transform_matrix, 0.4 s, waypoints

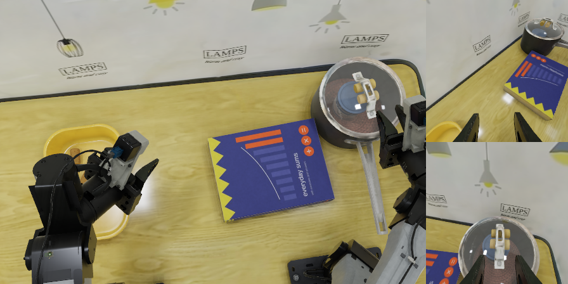R 267 -340 212, 93 9 -35, 11 -99 3, 36. L 251 113 244, 56 -66 -51, -76 -65 1, 40. Camera 59 24 1056, 24 -4 -97, -16 -99 0
right matrix: 0.341 0.113 0.933 0.267 0.071 -0.993 0.094 -0.340 0.938 0.035 -0.346 0.212; gripper: 0.036
left matrix: 0.339 -0.758 0.558 0.251 -0.378 -0.652 -0.657 0.113 0.862 0.012 -0.508 0.244; gripper: 0.040

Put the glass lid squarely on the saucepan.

done
